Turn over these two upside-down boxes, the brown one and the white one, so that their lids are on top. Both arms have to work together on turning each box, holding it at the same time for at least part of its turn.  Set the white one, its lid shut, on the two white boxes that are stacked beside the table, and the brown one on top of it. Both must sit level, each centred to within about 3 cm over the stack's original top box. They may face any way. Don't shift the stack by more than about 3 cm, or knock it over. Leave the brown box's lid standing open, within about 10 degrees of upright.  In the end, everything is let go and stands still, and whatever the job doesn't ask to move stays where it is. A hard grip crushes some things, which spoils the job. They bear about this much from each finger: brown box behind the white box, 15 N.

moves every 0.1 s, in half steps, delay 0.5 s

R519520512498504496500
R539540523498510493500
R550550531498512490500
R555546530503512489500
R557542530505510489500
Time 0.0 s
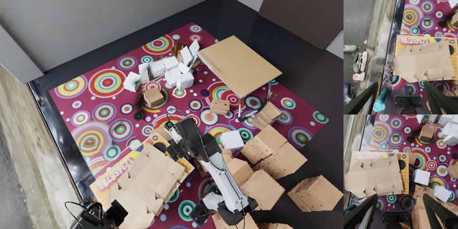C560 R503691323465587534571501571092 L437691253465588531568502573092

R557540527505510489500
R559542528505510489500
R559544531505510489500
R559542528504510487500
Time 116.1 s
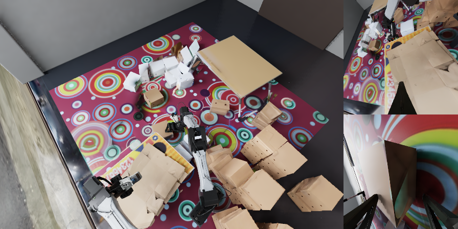C560 R497803393439579496576560524091 L453724296543565563554537425000

R570516533497526489500
R573516531498524490500
R576516525497522492500
R578518522497522492500
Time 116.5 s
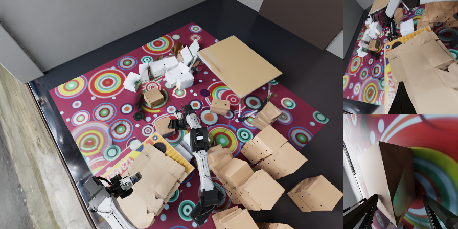C560 R502803400439579503579560515091 L453724296543565563554537425000

R581518519497520492500
R582518515497520492500
R584518510497520492500
R585518509497520492500
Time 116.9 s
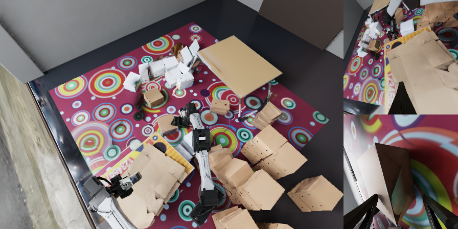C560 R509803406440580510580559508091 L453724296543565563554537425000

R586518505497520492500
R585518500494520492500
R583518496493520490500
R585518495494518486500
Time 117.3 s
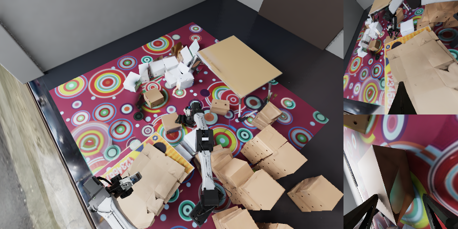C560 R517803409441579515580559502091 L453724296543565563554537425000

R572518494494516486500
R569516494494516483500
R569516494494516483500
R572516494492516482500
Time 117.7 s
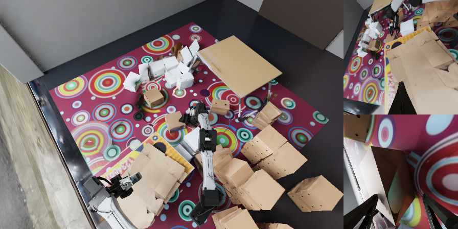C560 R524803411440577520579562497091 L453724296543565563554537425000

R575516494492516482500
R576516492492516482500
R575516491492516482500
R569516491492516482500
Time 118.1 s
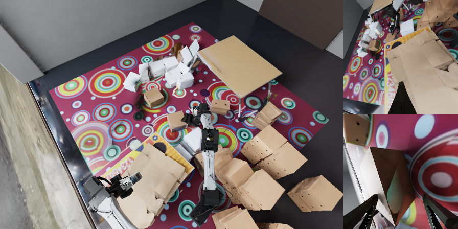C560 R527804412439576522577563494091 L453724296543565563554537425000

R562516493494514483500
R556516493494512483500
R555516491494510483500
R555516491494510483500
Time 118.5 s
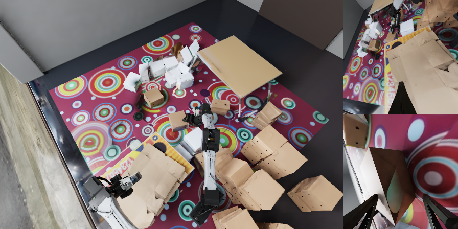C560 R530804412440576523577563492091 L453724296543565563554537425000

R554516493494510483500
R554516493494510483500
R554516493494512483500
R554516493494510483500
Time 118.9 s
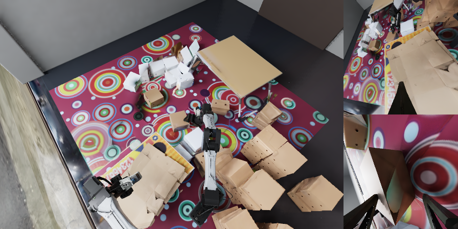C560 R532804412440577524577563490091 L453724296543565563554537425000

R554516493494510483500
R554516493494510483500
R554516493494510483500
R554516493494510483500
R554516493494510483500
R500500500500500500500
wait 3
R503488500
R503476500
R507452498
R510426498
R510412501
R506400508506500500500
R498388517514490491500
R489378520518480481500
R477372528526472472500
R463366539535464469500
R457372542533470479500
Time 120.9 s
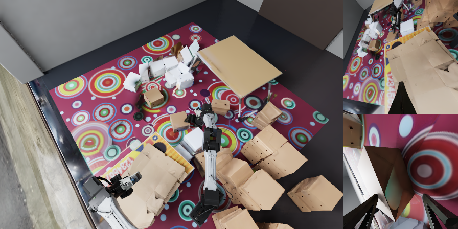C560 R534803409443580520579560486091 L453724296543565563554537425000

R447380535531468479500
R448394528528468474500
R444400521526466470500
R437400517526462467500
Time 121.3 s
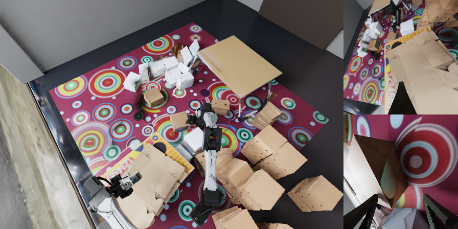C560 R536801406453587514587548487091 L453724296543565563554537425000

R435402513523462467500
R438406513523462467500
R442408511522464465500
R444410510522464465500
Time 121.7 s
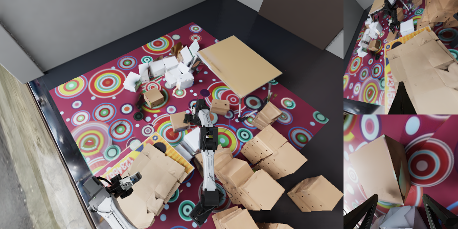C560 R532797407467593514594533503091 L453724296543565563554537425000

R441410510522464465500
R441408510522464465500
R439408512522464465500
R441408513520464467500
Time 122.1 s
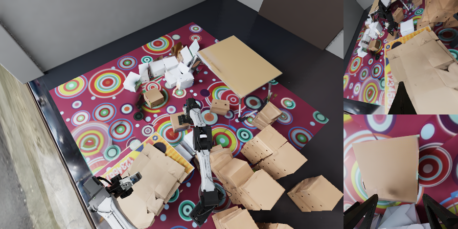C560 R525795406485598514597512521091 L453724296543565563554537425000

R441408513520466467500
R441408513520466467500
R440412514520466467500
R438418513520466467500
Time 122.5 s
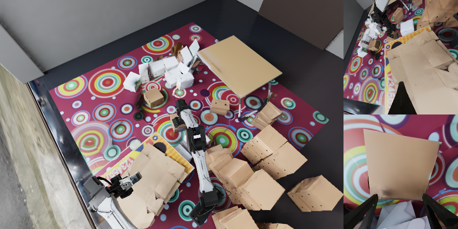C560 R519794404505599516592489537091 L453724296543565563554537425000

R449424516516474480500
R457438517515476481500
R464452518515478484500
R464460518514478485500
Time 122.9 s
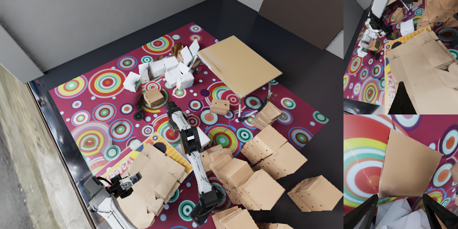C560 R513792402524594522580468550091 L453724296543565563554537425000

R463474509508482491500
R469486501503486497500
R475496501500490503500
R477504498499492507500
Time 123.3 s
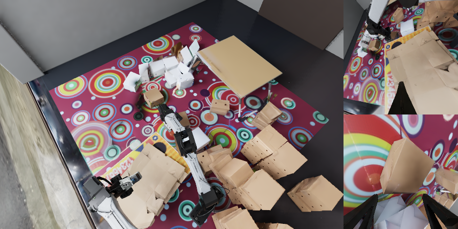C560 R509789402537588530566452558091 L453724296543565563554537425000

R476510496497494509500
R476504494497494509500
R476498496497494509500
R474490498497494509500
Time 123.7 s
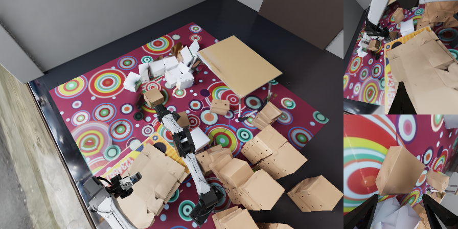C560 R507787404542583537558444559091 L453724296543565563554537425000

R473488499500494508500
R473486499500494508500
R472482501500494508500
R475484501500494508500
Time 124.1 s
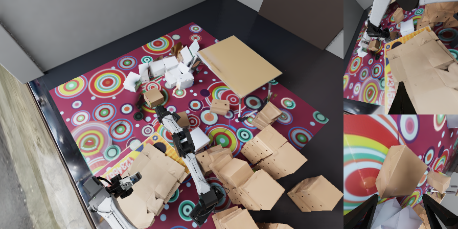C560 R507790404542583537558444559091 L453724296543565563554537425000

R476484502500494508500
R482482502500496508500
R489482503503498506500
R495480506
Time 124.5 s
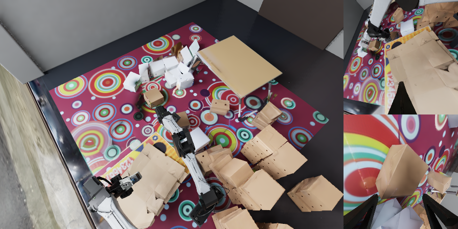C560 R507790404543583537558444560091 L453724296543565563554537425000

R497476506
R496472510
R497476509
R499488504
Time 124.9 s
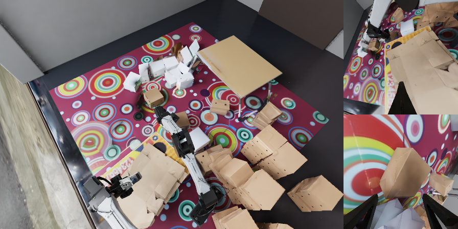C560 R505791403540584536557446562091 L453724296543565563554537425000

hold
R503506497
R501506499
R501506499
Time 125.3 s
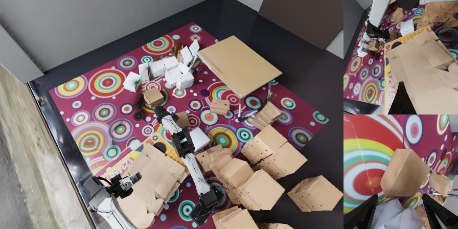C560 R504789403539584537558447561091 L453724296543565563554537425000

R501504499
R501504499
R501506499
R501504499
R501504499
R503504500
R509530505
R514554511
R519574507
R525594499493500496500
R544582495490506496500
R557560498490510496500
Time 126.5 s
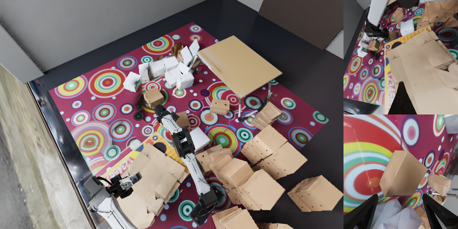C560 R504788404538584538558446561091 L453724296543565563554537425000

R565538495494514497500
R568530490496518499500
R567530478494518497500
R560512480497518500500
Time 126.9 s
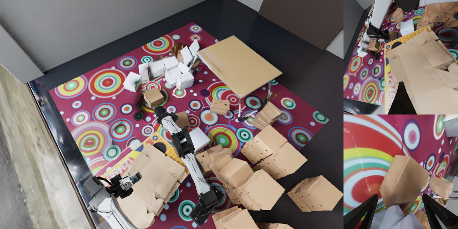C560 R503794406537584541558445560091 L453724296543565563554537425000

R556490493504520501500
R555474500506522503500
R560476504507520504500
R560478504506518503500
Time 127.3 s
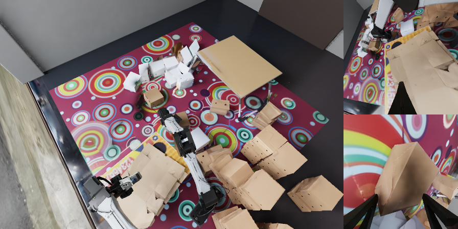C560 R510800404540584536560446559091 L453724296543565563554537425000

R558480505506514503500
R557480507506510503500
R555480508504506501500
R555480508
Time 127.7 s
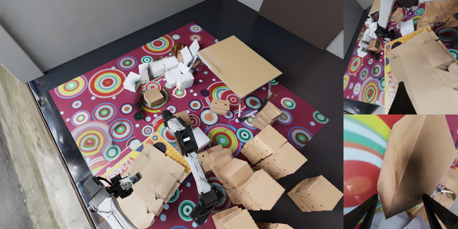C560 R517802400543585531563447557091 L453724296543565563554537425000

R540482510
R537482510
R534484510
R533482512
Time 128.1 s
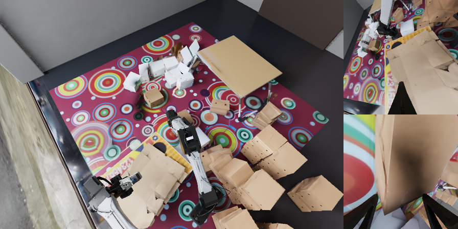C560 R525802400544585530567447552091 L453724296543565563554537425000

R527482512
R527482512
R526482513
R527484512
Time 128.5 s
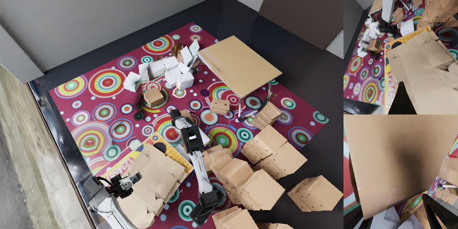C560 R530802400545584530567446552091 L453724296543565563554537425000

R529484513
R527484512
R521484509
R516484509
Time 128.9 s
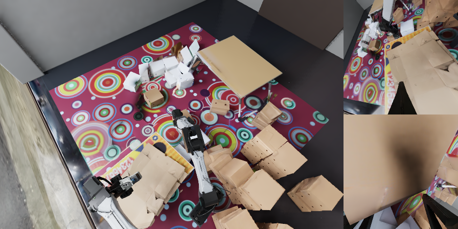C560 R533802400545584530566446552091 L453724296543565563554537425000

R512484508
R510482510
R510482510
R510482510
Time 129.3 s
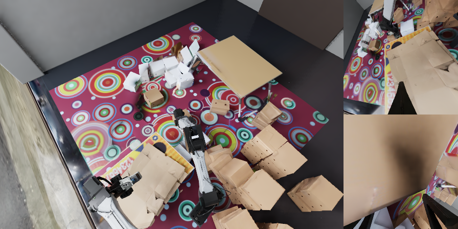C560 R536802401545584530566446552091 L453724296543565563554537425000

R509484508
R506492505
hold
hold
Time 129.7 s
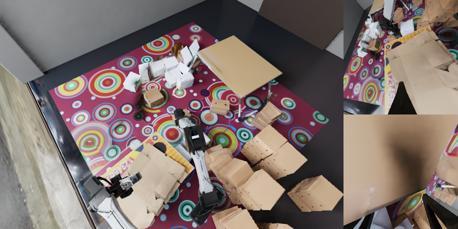C560 R536802401545584530566446552091 L453724296543565563554537425000

hold
hold
R500470497
R500436497
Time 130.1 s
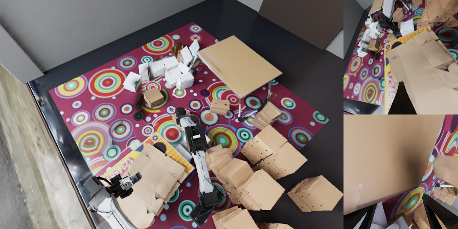C560 R537799402544584531567446551091 L453724296543565563554537425000

R486412509500490497500
R470402526503480497500
R449436537501470496500
R426466546498462496500
R427488536497466497500
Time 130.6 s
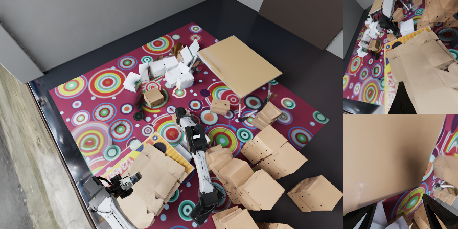C560 R537798402544585530567447552091 L453724296543565563554537425000

R423510532496466496500
R431536520490468493500
R437548517488470492500
R453552506487476493500
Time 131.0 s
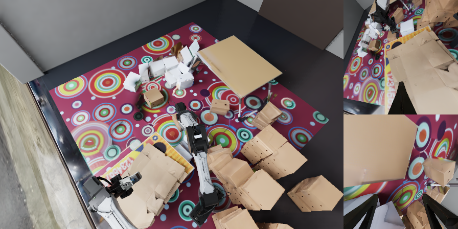C560 R535785405543584534563446556091 L453724296543565563554537425000

R458550504487480493500
R462546505489482495500
R462546508491482495500
R463548501490484496500
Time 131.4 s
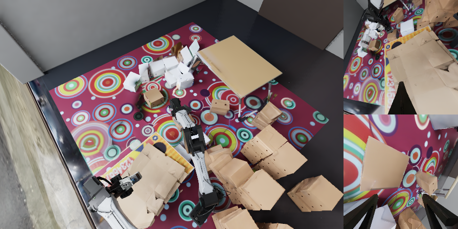C560 R525779413537582543552443564091 L453724296543565563554537425000

R465548497490486496500
R467548497490486496500
R469548498493488496500
R469550498493488496500
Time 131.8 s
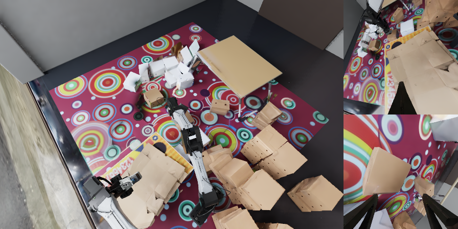C560 R520779416535583544545444569091 L453724296543565563554537425000

R472550495490490496500
R476550491490492496500
R480548489491494497500
R484548488493494499500
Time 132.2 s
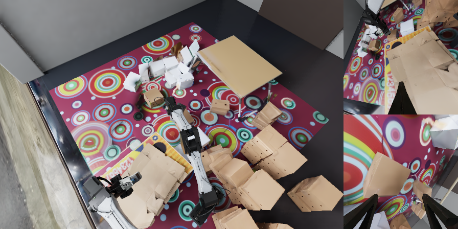C560 R517779417533583546540444572091 L453724296543565563554537425000

R484548488493496499500
R485548486493496499500
R487548485491496497500
R488546486491496497500
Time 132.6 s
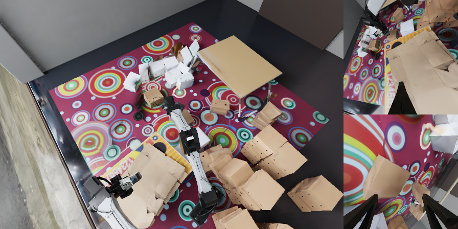C560 R515780418532583546537444574091 L453724296543565563554537425000

R491538489494498497500
R496518496
R499494504
R502486507
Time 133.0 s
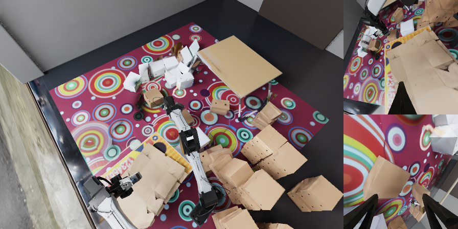C560 R514780419531583546537444574091 L453724296543565563554537425000

R502488507
R502488507
R502488507
R502488507
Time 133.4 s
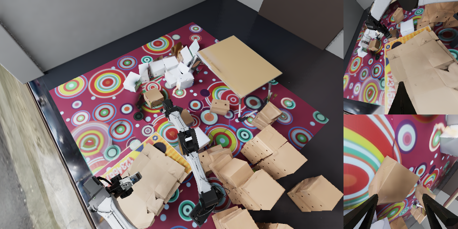C560 R513787416532584543535447578091 L453724296543565563554537425000

R502488507
R500488506
R502490504
R501494501
R503494503
R491510492498498496500
R480526484497496492500
R483546484497496492500
